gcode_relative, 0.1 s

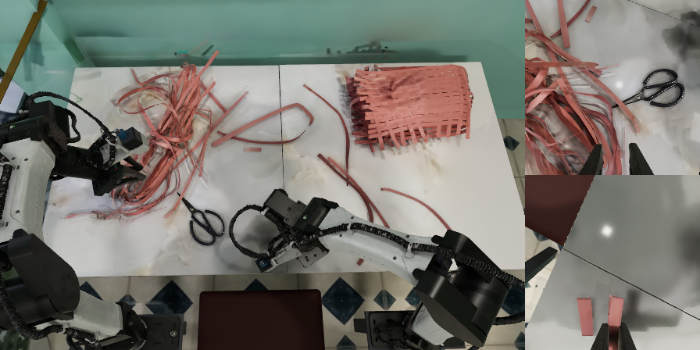R 185 -64 28, 1 1 -100, 87 50 1, 8. L 321 288 164, 14 -63 -77, -93 -34 11, 21. Camera 29 28 888, 36 -1 -93, -1 -100 0

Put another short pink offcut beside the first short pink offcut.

T1 G91 G1 X0.0 Y0.0 Z0.0 A0.0 B0.0 C0.0 S4.2
T2 G91 G1 X0.0 Y-0.4 Z0.1 A0.0 B0.0 C0.0 S19.7
